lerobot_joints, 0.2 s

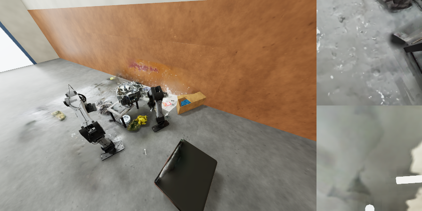R joints -10 104 61 -48 0 41, 297 -313 13, -2 1 -100, -78 -62 1, 27. L joints 12 76 98 -84 6 10, 271 298 312, 47 -1 -88, 0 -100 2, 92. Camera -491 77 903, 61 -38 -69, -52 -85 0
{"right_j1.pos": -10.1, "right_j2.pos": 104.5, "right_j3.pos": 61.5, "right_j4.pos": -48.0, "right_j5.pos": -0.4, "right_j6.pos": 41.3, "right_grip.pos": 29, "left_j1.pos": 12.0, "left_j2.pos": 75.9, "left_j3.pos": 97.6, "left_j4.pos": -84.3, "left_j5.pos": 6.5, "left_j6.pos": 10.3, "left_grip.pos": 100}

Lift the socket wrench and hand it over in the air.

{"right_j1.pos": -10.7, "right_j2.pos": 105.1, "right_j3.pos": 62.0, "right_j4.pos": -47.7, "right_j5.pos": -0.5, "right_j6.pos": 41.6, "right_grip.pos": 28, "left_j1.pos": 12.0, "left_j2.pos": 75.9, "left_j3.pos": 97.6, "left_j4.pos": -84.3, "left_j5.pos": 6.5, "left_j6.pos": 10.3, "left_grip.pos": 100}
